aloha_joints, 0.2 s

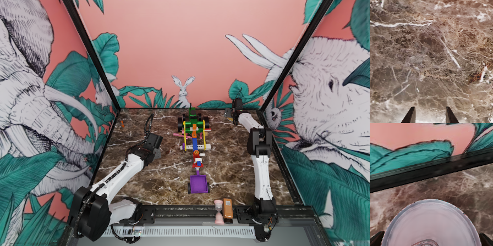R joints 3 147 125 -23 13 13, 659 -313 47, 69 -19 -70, -28 -96 -1, 90. L joints -23 70 48 -39 -23 -30, 291 248 125, 56 17 -81, 23 -97 -5, 29. Camera -118 71 880, 63 -2 -77, 0 -100 2
[-0.407, 1.216, 0.833, -0.681, -0.393, -0.522, 0.32, 0.049, 2.567, 2.173, -0.399, 0.228, 0.236, 0.99]

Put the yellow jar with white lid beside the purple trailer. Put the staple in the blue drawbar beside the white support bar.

[-0.256, 1.281, 0.844, -0.535, -0.282, -0.376, 0.33, 0.049, 2.567, 2.170, -0.400, 0.227, 0.235, 1.00]
